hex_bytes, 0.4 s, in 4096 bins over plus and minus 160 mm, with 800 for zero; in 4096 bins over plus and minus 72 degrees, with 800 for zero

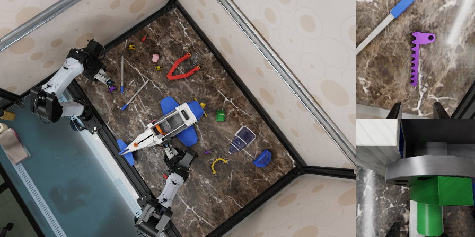R -40 1311 33, -32 82 48, 85 1 53, 33. L -394 1235 407, 1 100 0, -63 0 -78, 32. Camera 1346, 0 99 15, 100 0 0

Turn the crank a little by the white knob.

7FC7FF7FD800800800A44800800800800800800A60
